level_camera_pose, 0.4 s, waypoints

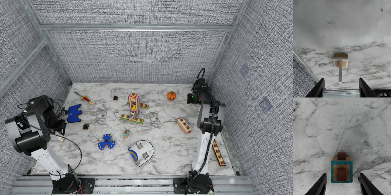R 341 837 659, 5 91 41, 99 0 -11, 53. L -520 805 393, -3 98 -21, 99 0 -14, 56. Camera 869, 0 77 64, 100 -1 0
R585709415505591541599500489053 L370701348497598479599500486056

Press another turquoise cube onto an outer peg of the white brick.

R585711417504591542600500490054 L370701348497598480599500486056
